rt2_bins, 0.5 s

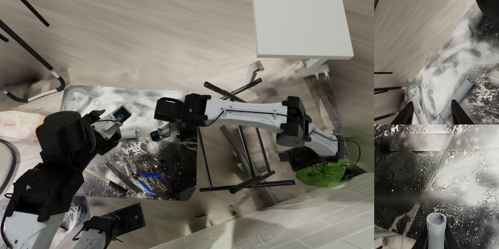R 241 73 49, -1 20 -98, 100 7 0, 20. L 301 257 238, 64 -27 -72, -76 -37 -53, 50. Camera 101 90 749, 22 -7 -97, -32 -95 0

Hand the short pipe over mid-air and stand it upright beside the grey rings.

0 136 141 146 142 166 69 219 128 128 128 128 128 128 121
